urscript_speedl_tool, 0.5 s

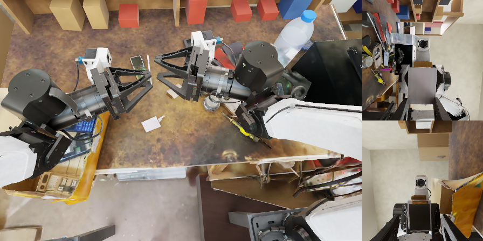R -23 381 265, -97 1 23, 1 100 -2, 57. L -55 380 234, 90 2 44, 1 -100 3, 35. Camera 590, 4 93 37, 100 -4 0

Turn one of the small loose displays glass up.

speedl(in_tool([-0.011, 0.001, 0.023, 0.00, 0.00, 0.00]), a=5) # right
rq_move(100) # right
speedl(in_tool([-0.001, -0.001, 0.000, 0.00, 0.00, -0.01]), a=5) # left
rq_move(170) # left
